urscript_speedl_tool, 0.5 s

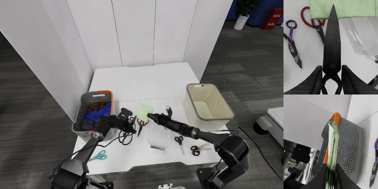R 36 684 459, -83 15 54, 30 93 21, 7. L -93 703 389, 34 88 34, 81 -9 -58, 26. Camera 936, -2 73 69, 100 3 0

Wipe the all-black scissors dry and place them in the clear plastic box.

speedl(in_tool([-0.087, -0.088, 0.002, 0.00, -0.01, 0.04]), a=5) # right
rq_move(255) # right
speedl(in_tool([0.000, 0.000, 0.000, 0.00, 0.00, 0.00]), a=5) # left
rq_move(255) # left
